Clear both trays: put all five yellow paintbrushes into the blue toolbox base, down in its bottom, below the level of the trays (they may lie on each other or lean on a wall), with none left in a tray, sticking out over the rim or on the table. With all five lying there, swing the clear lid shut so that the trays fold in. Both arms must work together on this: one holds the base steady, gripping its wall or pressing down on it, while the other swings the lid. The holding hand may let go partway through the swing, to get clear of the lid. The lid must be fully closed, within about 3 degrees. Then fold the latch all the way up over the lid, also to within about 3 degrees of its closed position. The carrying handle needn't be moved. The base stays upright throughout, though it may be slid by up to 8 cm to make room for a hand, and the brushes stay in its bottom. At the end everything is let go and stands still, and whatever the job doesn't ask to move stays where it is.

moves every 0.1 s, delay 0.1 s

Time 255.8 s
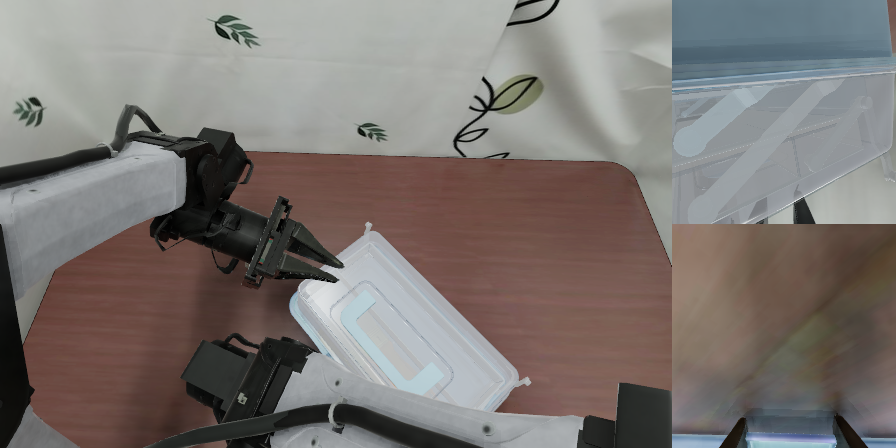C561 R500642262518597514435501576047 L502610293591532474531488594013

R479475488491500514500 L498518499502502507500
R478471489491499515500 L498518499502502507500
R480466490492499514500 L498518499502502507500
R483463492493500512500 L498518499502502507500
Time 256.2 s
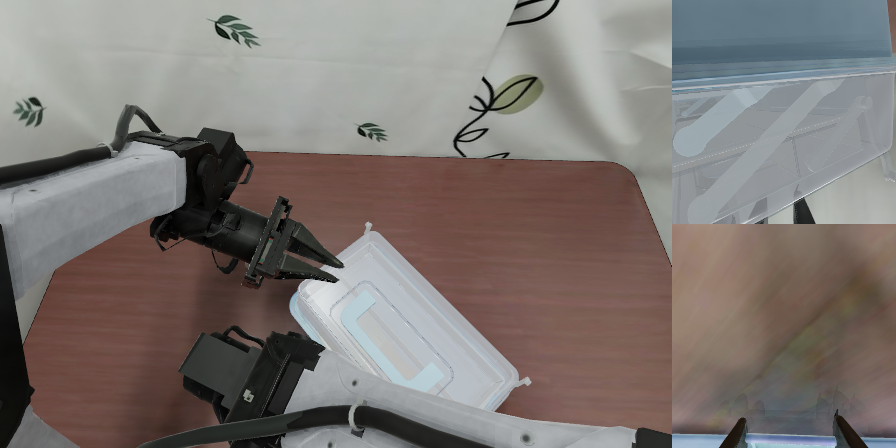C561 R497639259510599508435501576047 L502610293591532474531488594013

R487462496495500511500 L498518499502502507500
R490462499496501509500 L497518499502502507500
R494463502498501508500 L497518499502502507500
R497463505499501507500 L497518499502502507500
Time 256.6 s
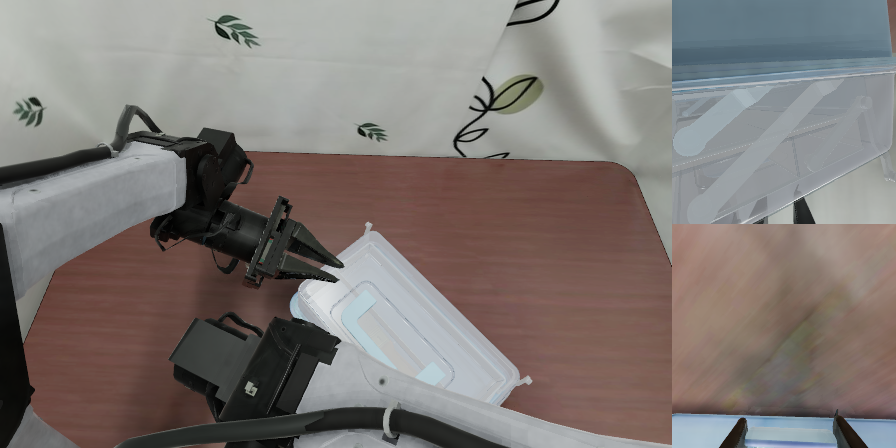C561 R495631258505600502434501575047 L503610293591532474531488594013

R501464510502501505500 L498518499502502507500
R504466513504501503500 L498518499502502507500
R503472512504502503500 L497518499502502507500
R504475513505502501500 L497518499502502507500
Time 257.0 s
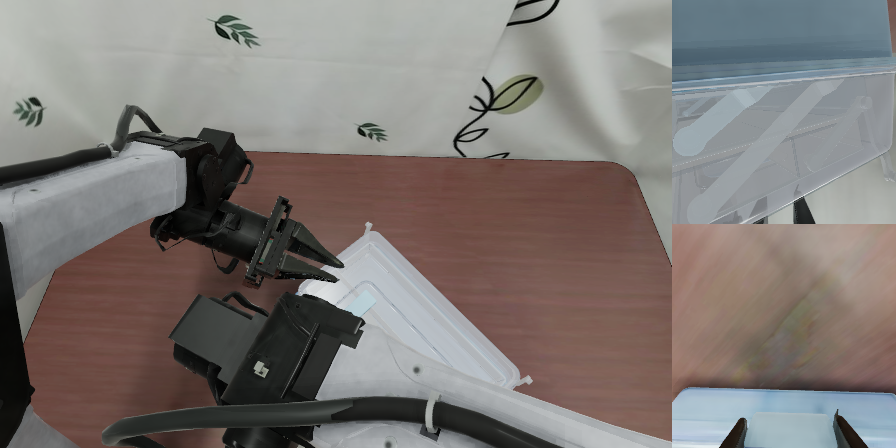C561 R497625259504600502434501575047 L503610293591532474531488594013

R505476514507502500500 L497518499502502507500
R506476514507502500500 L498518498502502507500
R504479513507502501500 L498518499502502508500
R505483512506502500500 L497518499502502508500
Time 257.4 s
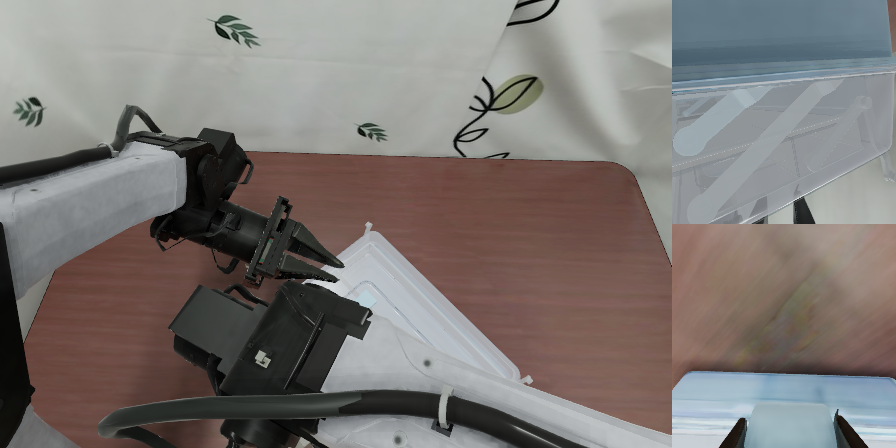C561 R499623260507600504433502574047 L503610294591532474531488594013

R506486511506502499500 L497518499502502508500
R507488512505502498500 L497518499502502508500
R509491512505502497500 L497518499502502508500
R511492512505502496500 L497518499502502507500
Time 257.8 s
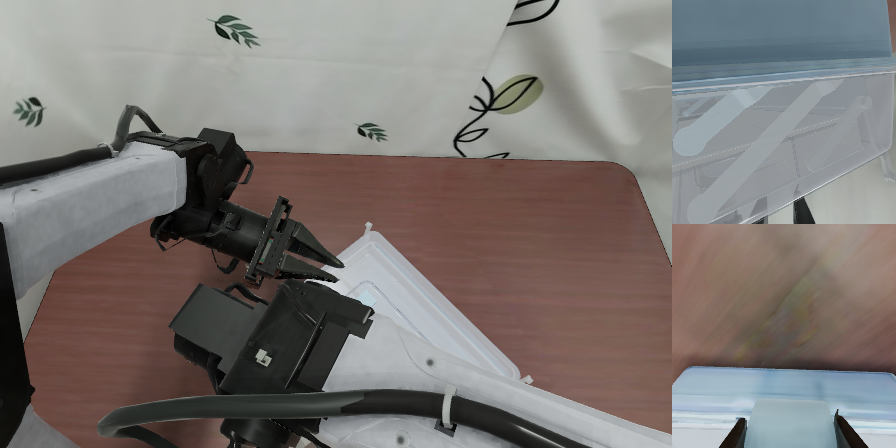C561 R499622261508600505433502574047 L503610294591532474531488594013

R510493512505503497500 L497518499502502508500
R510493512505503497500 L497518499502502508500
R509493511505503497500 L497518499502502508500
R509493511505503497500 L497518499502502508500
R509493511505503497500 L497518499502502508500
R509493511505503497500 L497518499502502508500
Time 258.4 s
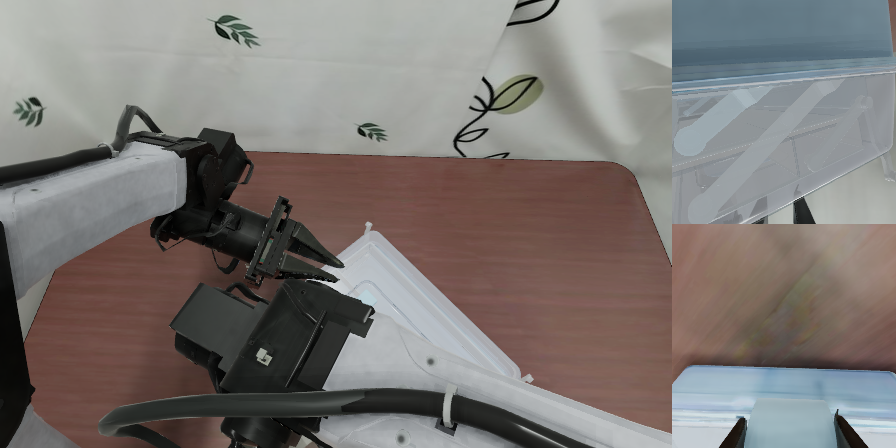C561 R499622261509599505433502574047 L503610294591532474531488594013

R507493510505502498500 L497518499503502508500
R503494507504502499500 L497518499502502508500
R502495506503501500500 L497518499502502508500
R501495506503501500500 L497518499502502508500
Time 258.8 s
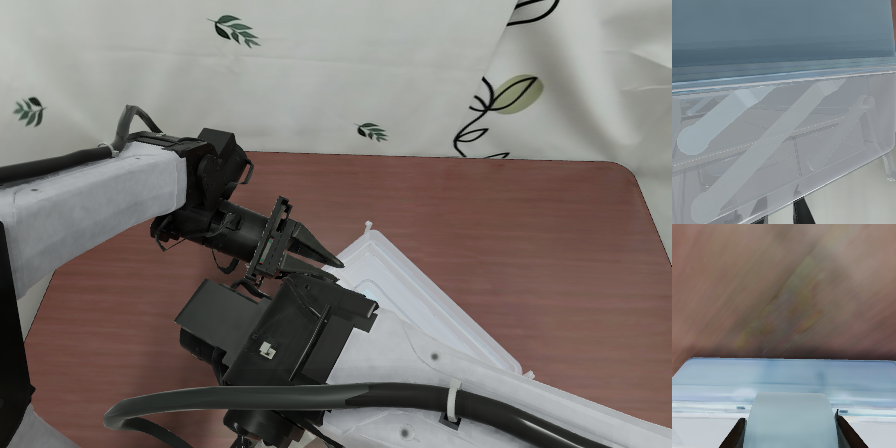C561 R501622262512599507434503575047 L503610294591532474531488594013

R499496504 L497518499502502508500
R498496503 L497518499502502508500
R497497502 L497518499502502508500
R497497501 L497518499503502508500
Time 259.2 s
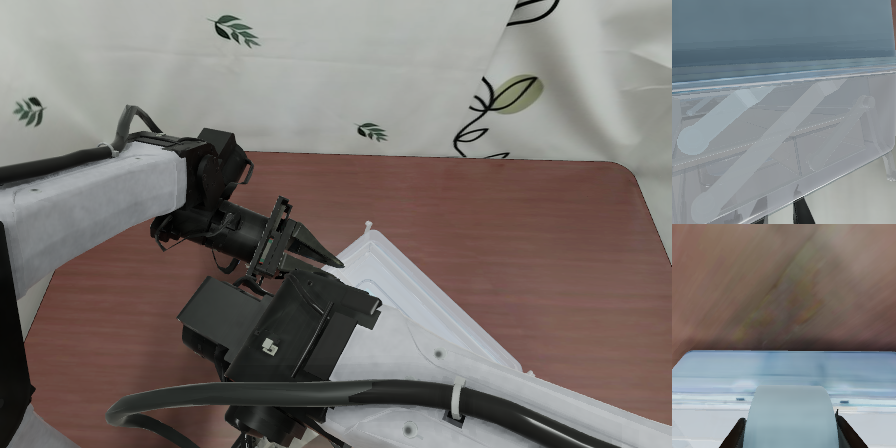C561 R503621263514599509434502575047 L503610294591532474531488594013

R496498500 L497518499503502508500
R496498500 L497518498502502508500
R496498500 L497518498502502508500
R496498499 L497518499502502508500
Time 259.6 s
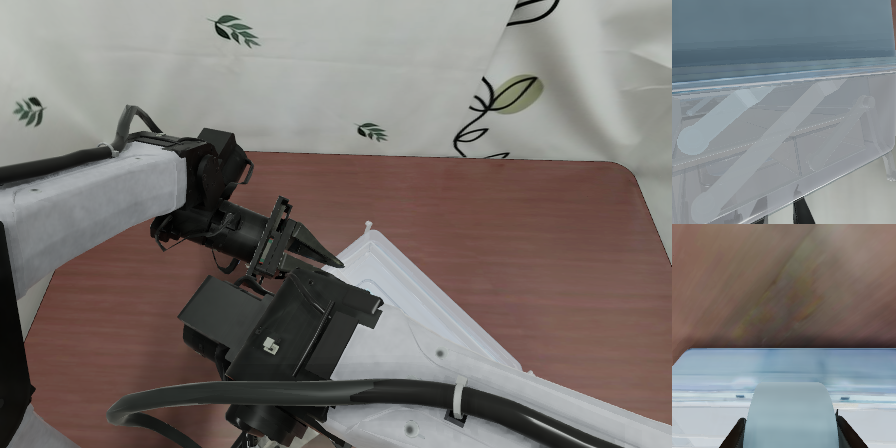C561 R503621264514599509435502576047 L502610294591532474531488594013

R496498499 L497518499502502508500
R496499499 L497518499502502508500
R496498499 L497518499502502508500
R497498498 L497518499502502508500
R497498499 L497518499502502508500
R497498499 L497518499502502508500
R497499499 L497518498502502508500
R497499498 L497518498503502508500
R498499498 L497518498502502508500
R498499498 L497518498502502508500
R498499498499500501521 L498518498502502508500
R498500498499500501521 L498518498502502508500
R502503497498500499511 L498518498502502508500
R505508496497500497500 L498518498502502508500
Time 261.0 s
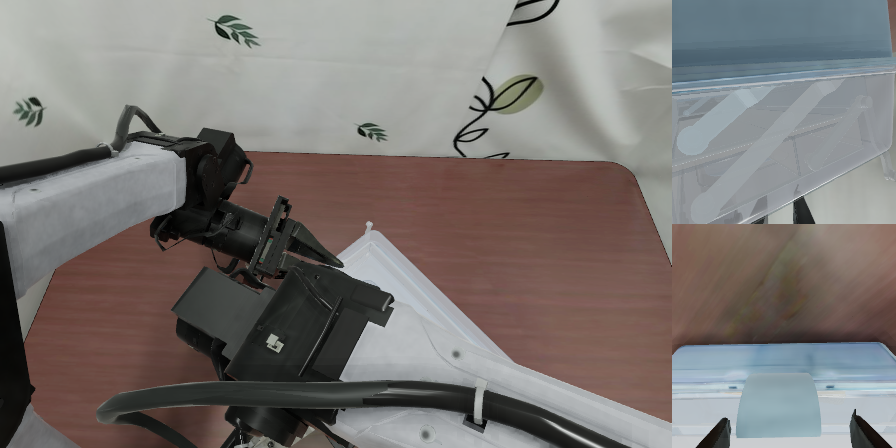C561 R501618265510599511435498576067 L502610294591532474531488594013

R505509496497500497500 L498518498502502508500
R504509496497500497500 L498518498502502508500
R503504494498500497500 L498518498502502508500
R502499492498500497500 L498518498503502508500
R493489486495500501500 L498518498503502508500
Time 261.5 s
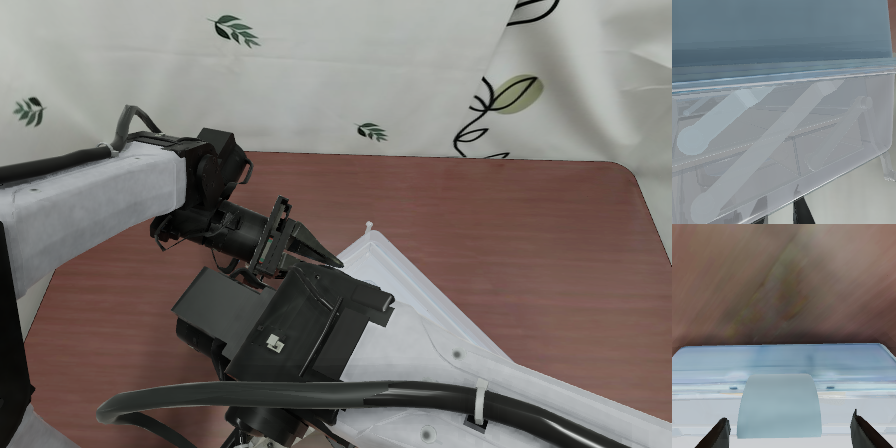C561 R501618264510599511435498576068 L502610294591532474530489595013

R485480480492501504500 L497518498503502508500
R470486477491501508482 L497518498503503508500
R463499474491501509482 L497518498503503508500
R471507478492501506492 L497518498503503508500
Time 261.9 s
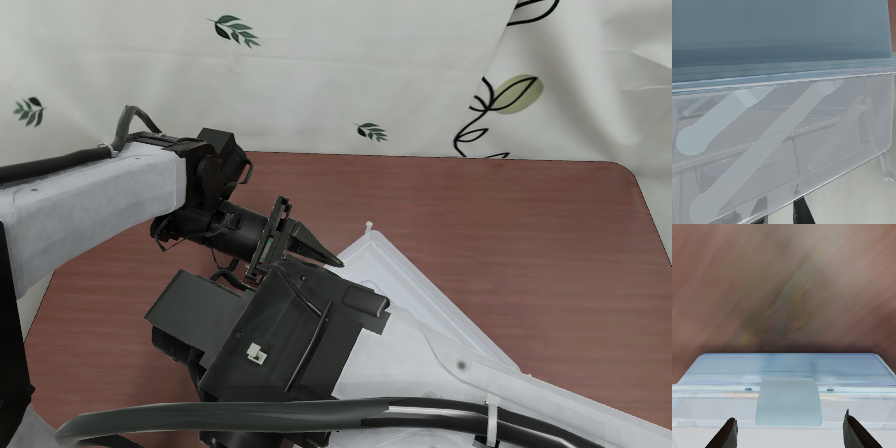C561 R496614258506600503435502576050 L503610294591531475530489595013

R482519481493502504482 L498518499504503508500
R491529484493502504482 L498518498503503508500
R499531484493501500491 L497518498503503508500
R509530492497501495485 L497518498503502508500
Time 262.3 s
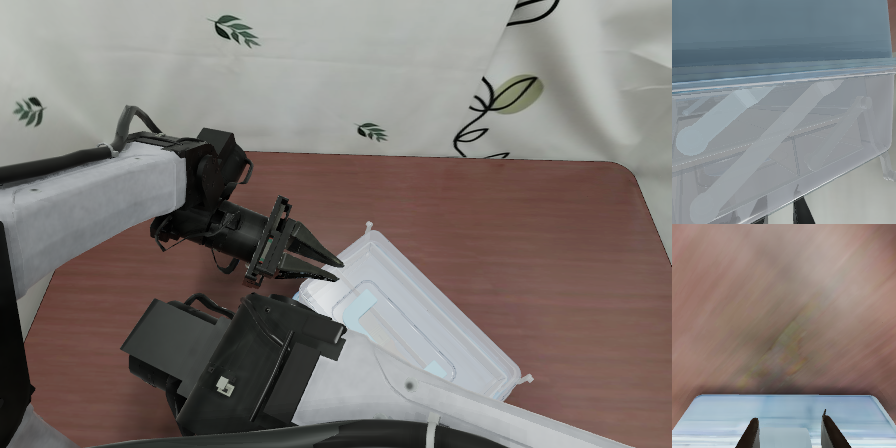C561 R491622254501600497435502576033 L503610294591531475530489595013

R511528502503500493485 L498518499504503508500
R522518512506500490493 L497518498503502508500
R532505520509500489500 L497518498503502508500
R524499518508499492500 L497518498503503508500
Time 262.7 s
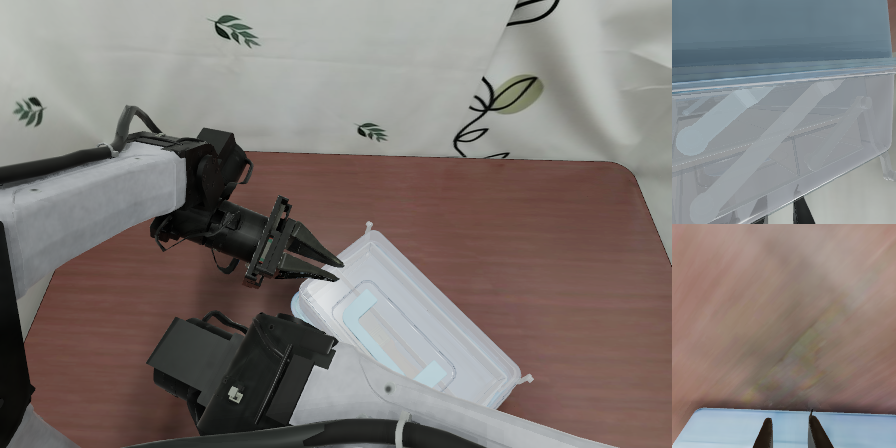C561 R494627255505600499435504576018 L503610294591531475530489595013

R524496518507499492500 L497518498503502508500
R522494518507498492500 L497518498503503508500
R521495517507499493500 L497518498503503508500
R518495515507499495500 L498518498503503508500
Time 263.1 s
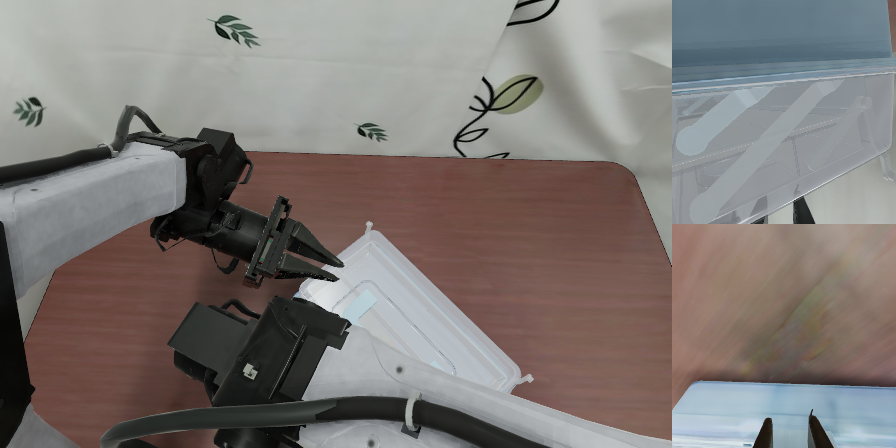C561 R500626259512599503436505577018 L503610294591531475530489595013

R516496512506499496500 L498518498503503508500
R516497511505499496500 L498518498503502508500
R500486498500496501505 L497497501506502507500
R485474488496494507505 L496476503508502507500
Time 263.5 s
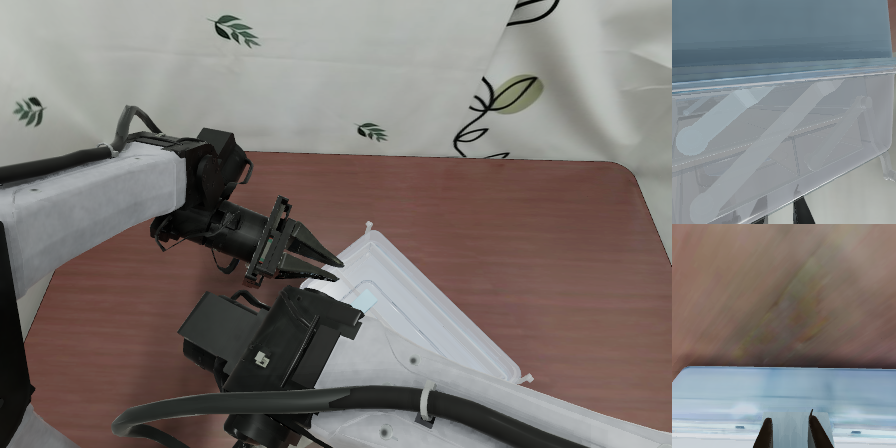C561 R502626262514599507436504576019 L502610294591532474530489595013

R487463491494490511520 L484475511509502508516
R490458497493487514517 L475475520511502505516
R498465499494487511508 L475482522513502502508
R502472502494486510520 L477492522511503499520
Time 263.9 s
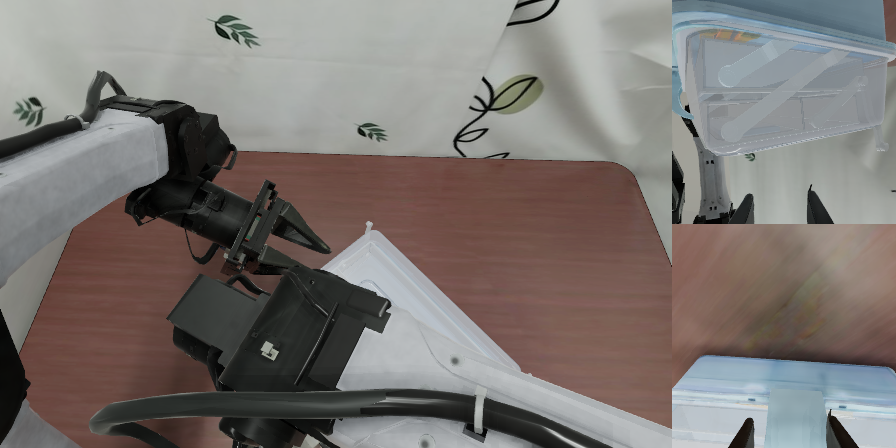C561 R500615260505600501429503570039 L496604296588540474531494595028

R505478502494485508520 L481495517508504498520
R505480502495485507510 L482494517508503497510
R502482502497487507500 L487493514510503497500
R503485503497488506521 L493494510510503498500
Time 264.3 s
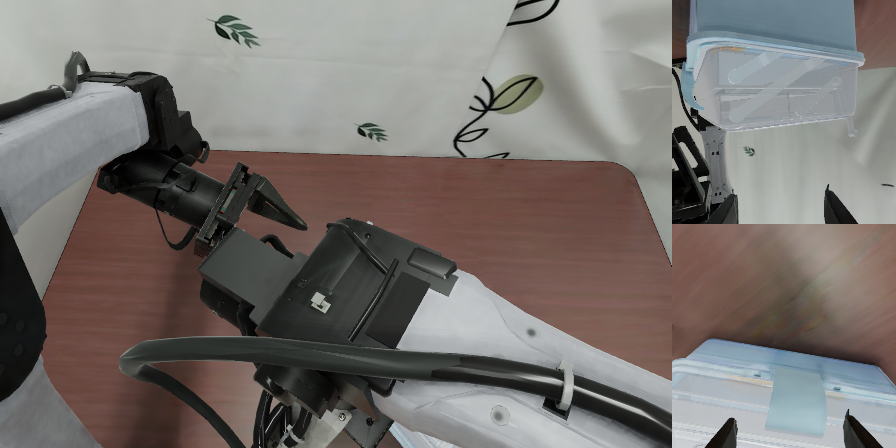C561 R503611261501600496422504562059 L490604299588538472532496595048

R505487504498489505520 L498495507509503498500
R506487505499490505509 L500496505507502499500
R505487504499491505500 L501496505506501499500
R505487504499491504500 L501496505505500499500
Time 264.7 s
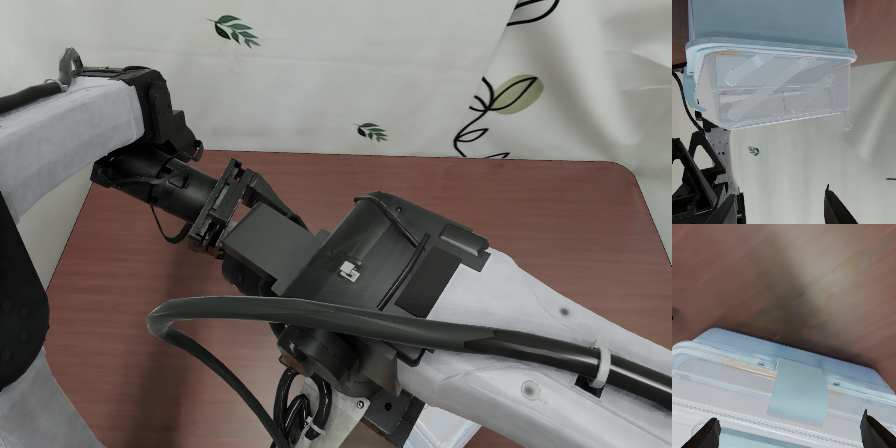C561 R505610262499600493416503554079 L489603300588538471534492594048

R505488504500492504500 L500496505505500500500
R504489504500492504500 L500496505505500500500
R502490503500494503500 L500496504504500500500
R500491502500496503500 L500497502
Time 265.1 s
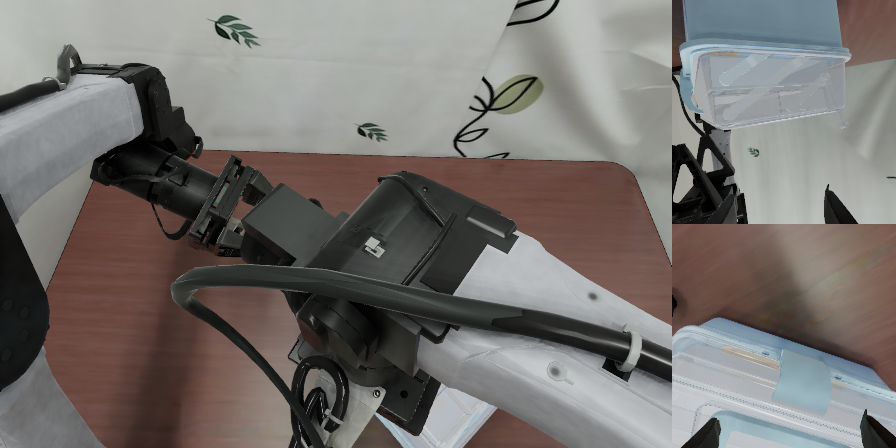C561 R507608263498600491413503548079 L489603301588539472534490594048

R499492501501498503500 L500498501
R500493501 L500498500
R500493501 L500498500
R500493501 L500498500
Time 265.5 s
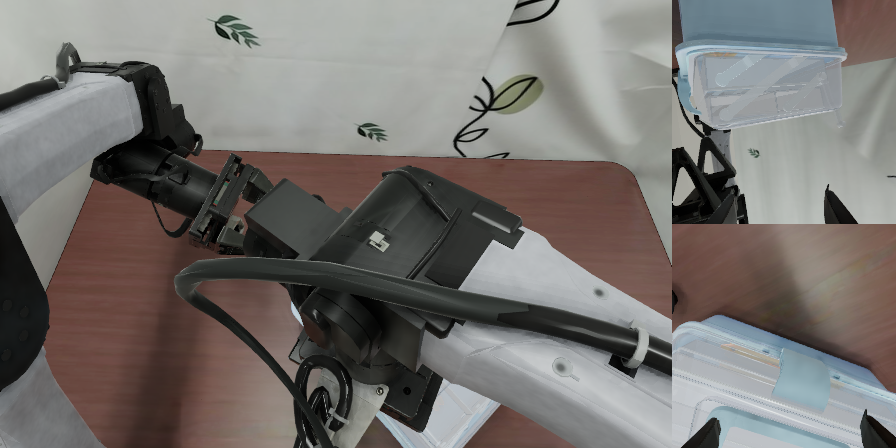C561 R507608263498600491411502546079 L489603301588539473534489593048

R500494501 L500498500
R500496500 L500498500
R500498500 L500498499
L500498499
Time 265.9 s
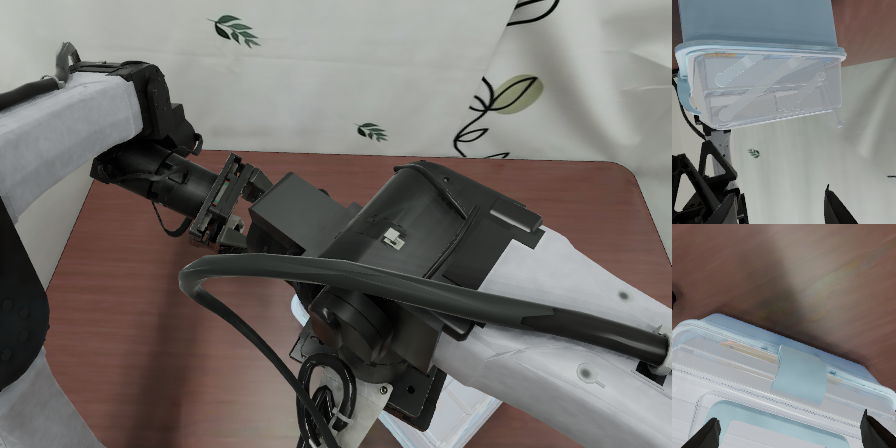C561 R507606264496600492411500546079 L489603302588539473534489593048

L500498499
hold
hold
hold
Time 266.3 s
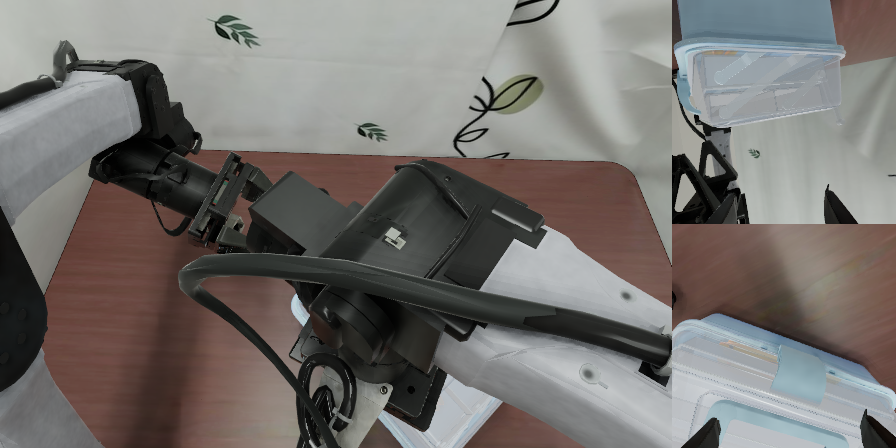C561 R507606264496600492411500546079 L489602301588539473534488593048

hold
hold
hold
hold
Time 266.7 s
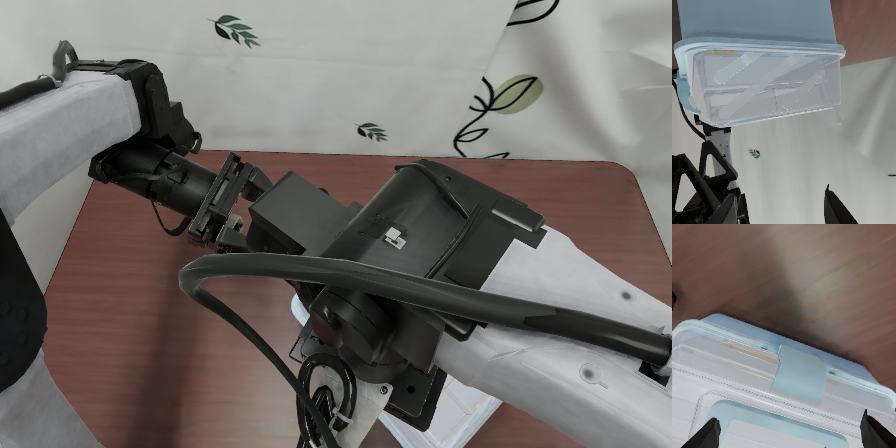C561 R507606264496600492411500546079 L489602301588539473534488593048

hold
hold
hold
hold
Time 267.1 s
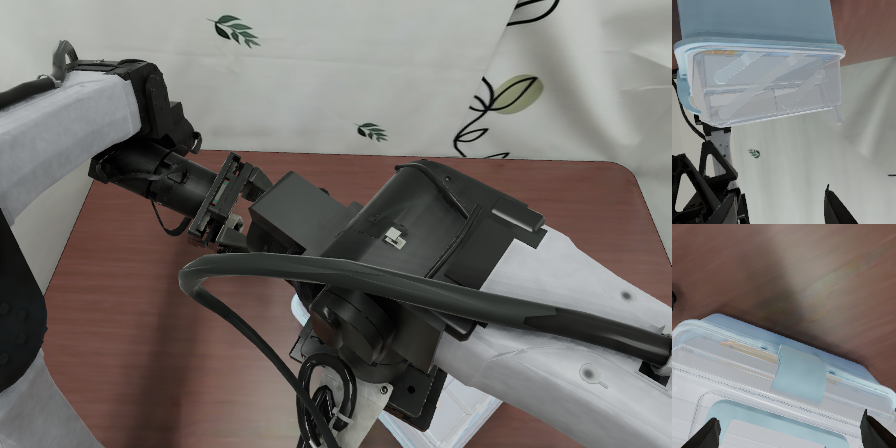C561 R507606264496600492411500546079 L489602301588539473534488593048

hold
hold
hold
hold
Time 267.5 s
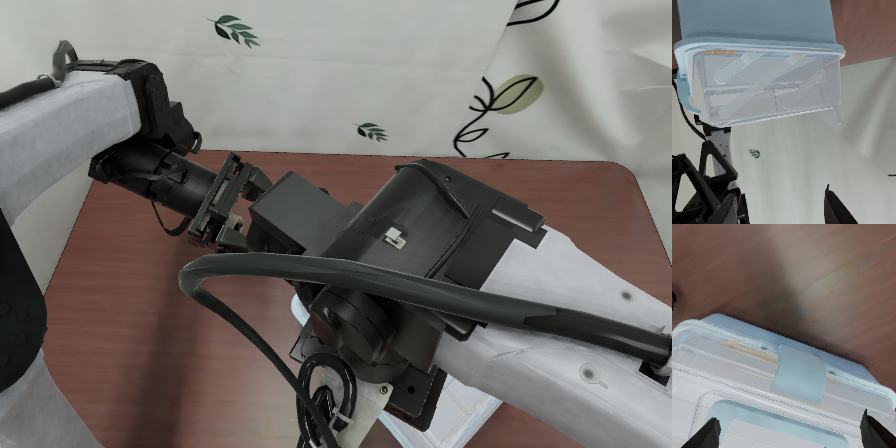C561 R507606264496600492411500546079 L489602301588539473534488593048

done
